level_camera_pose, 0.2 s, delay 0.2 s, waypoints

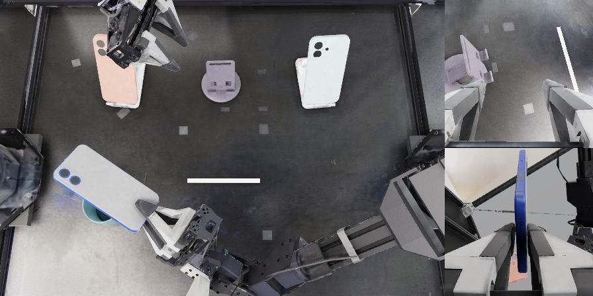R -128 602 79, -80 -26 54, 43 -87 24, 9. L -82 606 342, 67 67 -31, -22 -22 -95, 49. Camera 805, -1 96 28, 100 1 0
R468650270420474554543413524009 L480652335567567469478478405049

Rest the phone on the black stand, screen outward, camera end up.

R474640271422458546559425531000 L472639328569563465461492408050
